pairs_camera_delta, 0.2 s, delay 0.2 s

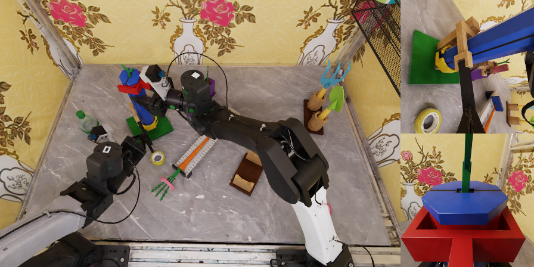R -176 -120 645, -96 -22 18, 28 -87 41, 48. L -178 14 672, 22 -57 79, 58 -57 -58, 0. Camera 726, -2 -49 -87

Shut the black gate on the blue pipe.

R: position x=+0 y=+4 z=+10 rotation rx=-1.5 ry=+1.3 rz=-0.7 grip=-43 | L: position x=+32 y=-32 z=+14 rotation rx=-0.1 ry=+3.5 rz=+0.8
